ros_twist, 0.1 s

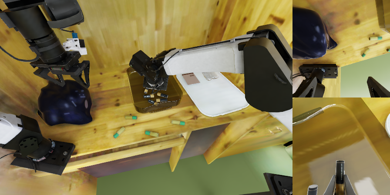R 371 50 21, 63 2 -77, -5 -100 -7, 14. L 159 280 201, -1 0 -100, -1 -100 0, 85. Camera -77 -5 439, 64 17 -75, 17 -98 -7

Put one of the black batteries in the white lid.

right_twist: {linear: {x: -0.012, y: -0.051, z: 0.124}, angular: {x: -0.03, y: 0.01, z: 0.00}}
right_gripper: {position: 0.002}
left_twist: {linear: {x: 0.000, y: 0.000, z: 0.000}, angular: {x: 0.00, y: 0.00, z: 0.00}}
left_gripper: {position: 0.085}
